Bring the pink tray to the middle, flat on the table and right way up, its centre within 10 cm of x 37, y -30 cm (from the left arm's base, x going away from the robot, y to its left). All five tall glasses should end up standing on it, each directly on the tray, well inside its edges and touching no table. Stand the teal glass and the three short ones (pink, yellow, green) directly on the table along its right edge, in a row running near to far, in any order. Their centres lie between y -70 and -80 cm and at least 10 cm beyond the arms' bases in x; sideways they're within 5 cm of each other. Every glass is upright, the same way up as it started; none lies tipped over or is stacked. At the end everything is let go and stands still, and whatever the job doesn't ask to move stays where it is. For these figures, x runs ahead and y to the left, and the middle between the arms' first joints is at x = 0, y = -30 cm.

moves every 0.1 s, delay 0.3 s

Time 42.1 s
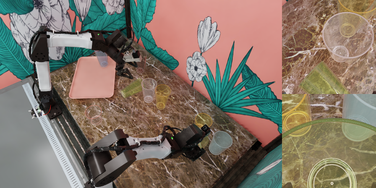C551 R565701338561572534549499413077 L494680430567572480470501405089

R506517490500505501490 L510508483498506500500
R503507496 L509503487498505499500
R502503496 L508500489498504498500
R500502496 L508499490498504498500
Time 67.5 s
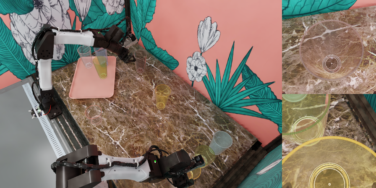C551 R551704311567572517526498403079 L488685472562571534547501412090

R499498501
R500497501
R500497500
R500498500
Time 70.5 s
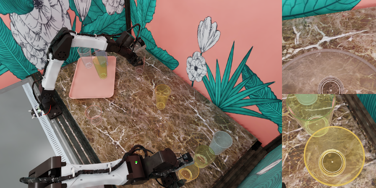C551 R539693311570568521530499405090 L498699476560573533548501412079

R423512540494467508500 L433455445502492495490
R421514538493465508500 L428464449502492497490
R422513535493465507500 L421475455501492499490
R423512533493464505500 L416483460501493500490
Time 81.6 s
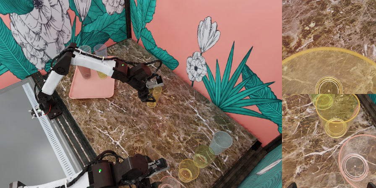C551 R516690309568568527534503406059 L516701409564577506509501400078

R473495588507472516500 L433459533502476490490
R474492592508473514500 L431466534502476491490
R474491594508474513500 L429472534502475492490
R471491596508474512500 L425480534502476494490
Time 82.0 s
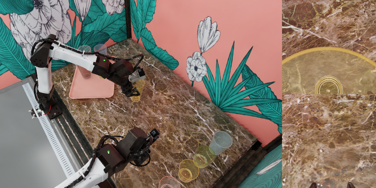C551 R505691336538578550565516426031 L494694415561577520528503404078

R469492596508474512500 L421485536502475496490
R467496594507475513500 L418490538502475498490
R464500592506475514500 L417493537502475499490
R461504590506476515500 L415497536503475500490
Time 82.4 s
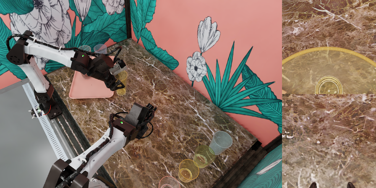C551 R496693366509580559581529448031 L472687422561573532545501411078

R458507588506475516500 L414501534503475501490
R455510585505475517500 L416504532503476502490
R454512583504474518500 L419506530502477503490
R453517571503477517500 L427510526502479504490
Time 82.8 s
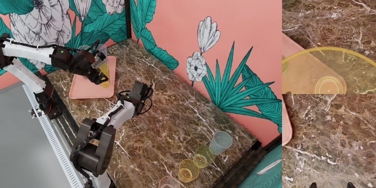C551 R486696396483577561586542471031 L448684430555571544563499422078

R452522558500479517500 L434513522502481505490
R456526537497485513500 L450520516502486505490
R461526527496490510500 L462525512502489505490
R470521512495494507500 L475524509502492505490
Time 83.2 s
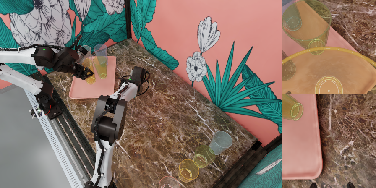C551 R474702425459569560583555495031 L427683438547569554577497436078

R479515508496497506500 L484519507502494503490
R488508503496499504500 L489511507503495502490
R493504501497499504500 L492506507503496501490
R495502501497499503500 L494501507503496500490
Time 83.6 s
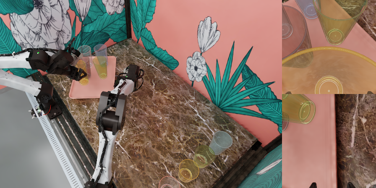C551 R464709435448566555579561503031 L417688440541571557582499442078

R495503500497499503500 L494500507503496500490
R494505499497499503500 L494500507503496499490
R494507497496499503500 L494500507503496499490
R494506497496499503500 L495501506503496500490
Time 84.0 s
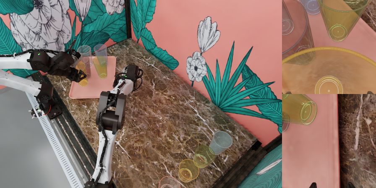C551 R463709436447565555579561503031 L416690440540572557582500443078

R495504497497499502500 L497501504502497500490
R497502497 L499499503
R498500498
hold
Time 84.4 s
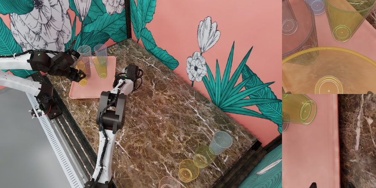C551 R462711436446565553578563502031 L415691441538571559583501445078

hold
hold
hold
L500508497
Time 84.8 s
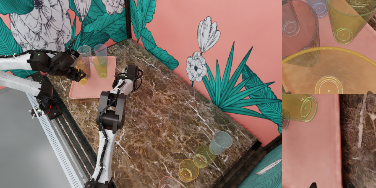C551 R462711436445565552577563502031 L415690442538570561584501446078

L500515494
L500520491
L502520489
L503513492
L502508495
L502502498501500499515
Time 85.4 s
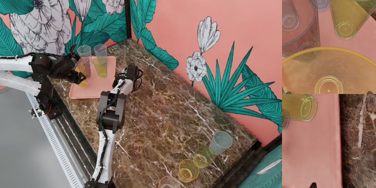C551 R462711436445565552577563502031 L414696440537571561584502446078

L502500499501500500515
L501500499501501501513
L500502498
L499503497499502502500
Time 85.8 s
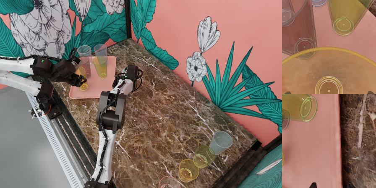C551 R462711436445565552577563502031 L415698439538570561585501447084

L499503497499502502500
L499503497
L499503497
L497500496
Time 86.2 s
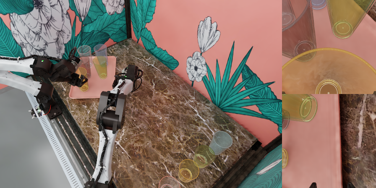C551 R462711436445565552577563502031 L415697439538569562585500447090

L495497495
L493490491
L491482488
R505505510 L489474487
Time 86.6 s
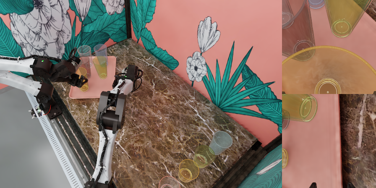C551 R462711436445565552577563502031 L415698439538569561584501446090

R510510520500499500500 L486473488501496500500
R509514516 L482473489501495501500
R505521503 L479474490501494501500
R499523491496499501500 L480474493501496502500
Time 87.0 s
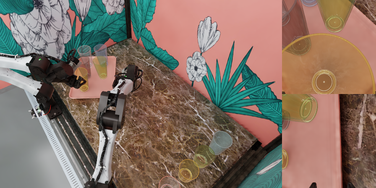C551 R462711437445565553577563503031 L415693433541570558582500442090

R497520492497499501500 L482474497500498503500
R496515496 L489477504500502504500
R493511499 L495481507499506506500
R489509500 L502483508499513506500
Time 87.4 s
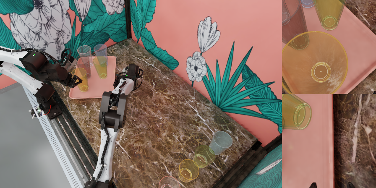C551 R462715440445566552578563503031 L413685427543570557581498441090

R485508500 L509481505498519506500
R485505500 L518478502497526504500
R487502501 L525476500497530503500
R492502499 L528477499498532501500
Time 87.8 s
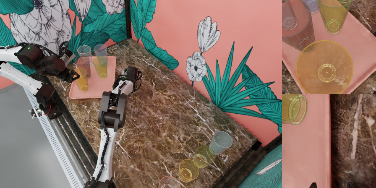C551 R460718439444566551577563503031 L411679430542572556580501439090

R495502498 L530478497498533499500
R501503497498502499469 L528480496499530498500
R506503497497502499469 L526480496499527497500
R505498499499501500488 L523481496500522495500
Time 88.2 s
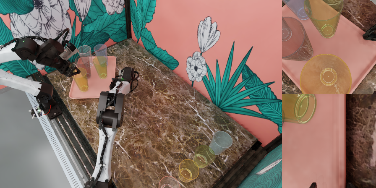C551 R456718440443564552577564506031 L414674434546576546568503426090

R505497500500500499492 L520481498500517494500
R505497500500500499492 L516484498501512494500
R505497500500500499492 L513485498501508493500
R505497500 L511486498501505493500
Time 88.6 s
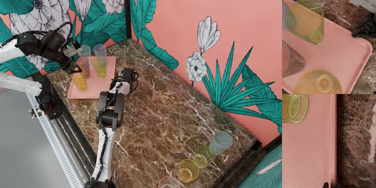C551 R456720439444565551577564503008 L419671435552578534552503415090

R505497500 L509486499501504493500
R505497500 L508486499501503493500
R503497501 L508487499500503493500
R502497501 L507488500500502494500
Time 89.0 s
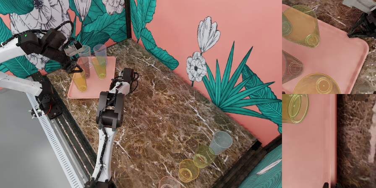C551 R456720439444565551577564503008 L420671434554578531547503412090

R502498502 L505491500500501496500
R502498502 L503495500
R502499502 L501498500
R501499502
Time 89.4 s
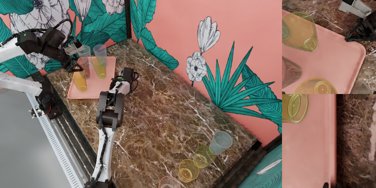C551 R456719439443566550577564503008 L422669434557576530545501411090

R501499502
R501499502
R501499502
R501499502
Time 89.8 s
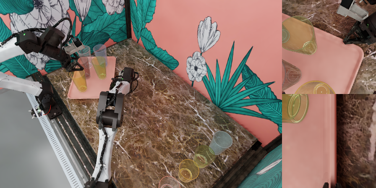C551 R456719439443566550577564503008 L423667434559575529544500410090

R501499502
R501499502
R501499502
R501499502
R501499502
R501499502
R501499502
R501499502
R501499502
R501499502
R504499499
R506499497
R513499490
R520499483501501500493
R530499472
R537497463500502498493
R544498456499503498493
R547498453499503498493
R547498452499502498493
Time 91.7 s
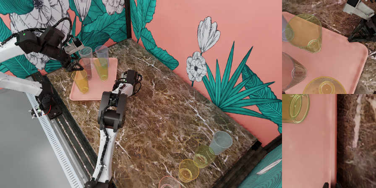C551 R461720435442564551576565504008 L423667434559575529544500410090

R545499451
R543499449499501498493
R540499447
R539499446498499498493
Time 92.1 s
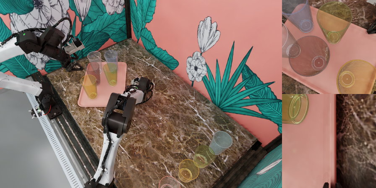C551 R477720422444563554576565502008 L423667434559575529544500410090

R537499446498498498493
R536499445497498499493
R535500444497498499493
R532500444497498500493
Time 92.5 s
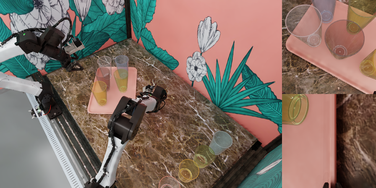C551 R493720409446563556576565500008 L423667434559575529544500410090

R530500445497497500493
R525499450496497500493
R522500456496496500493
R515500465497496501493
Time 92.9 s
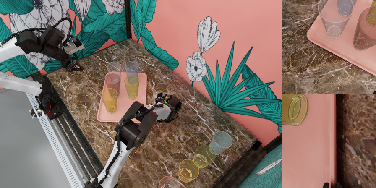C551 R508720395448563558577564499008 L423667434559575529544500410090

R509503471497496502493
R500507477496496504493
R496508482496497504493
R492507488496497504493
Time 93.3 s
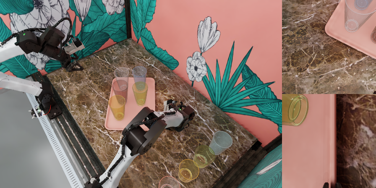C551 R519718384450564558579562499008 L422667434559575529544500410090

R490507491496497504493
R489506492496497504493
R489507492496498504493
R489507492496498504493
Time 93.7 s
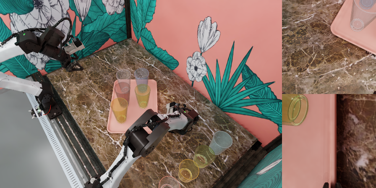C551 R522718381450565558579562500008 L422667434559575529544500410090

R489507492496498505493
R488503492497498504518
R487499491497498504518
R491493490497500505515
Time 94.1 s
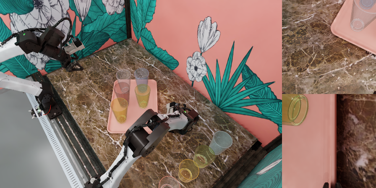C551 R522718381450565557579561500008 L422667434559575529544500410090

R494489487495502507500
R499482482494504509500
R505475477494505509500
R507468477495508506507
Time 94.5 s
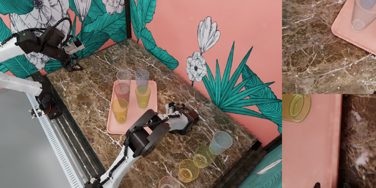C551 R521719379449566556581558506024 L422667434559575529544500410090

R503464478495510503507
R496453484496514496533
R491444488497518490530
R490434492497526483540
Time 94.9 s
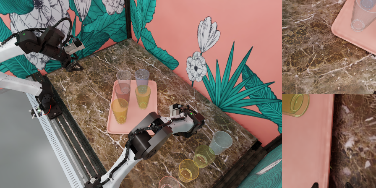C551 R527715374452567557583556504029 L422667434559575529544500410090

R493430495497532477532
R493433496495538477520
R495437495495542478500
R497452493496542482500
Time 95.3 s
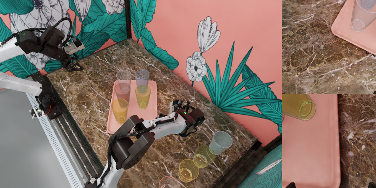C551 R526698369473574561592539494079 L422667434559575529544500410090

R499464489497540486500
R500476487498536491500
R501479487499531494500
R500483488501525497500
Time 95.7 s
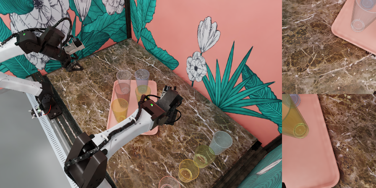C551 R521676369514578561595508468090 L422667434559575529544500410090

R499486489503520500500
R499489491504515502500
R499490494505512503500
R497491497506510504500
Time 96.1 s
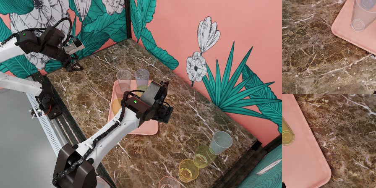C551 R520670367534577553587495451090 L422667434559575529544500410090

R497491499506509504500
R496491500507508504500
R496490500507508504500
R497491500507507503500
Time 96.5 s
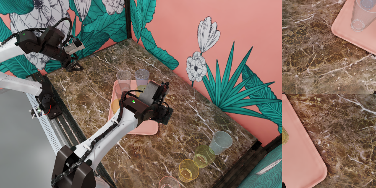C551 R521670365538578550584493447090 L422667434559575529544500410090

R498494500505506503500
R499498501503505503500
R500501501502503503500
hold
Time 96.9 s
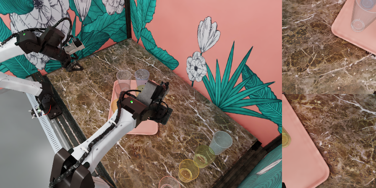C551 R520668365539576551583496444090 L422667434559575529544500410090

hold
R501502501
hold
hold
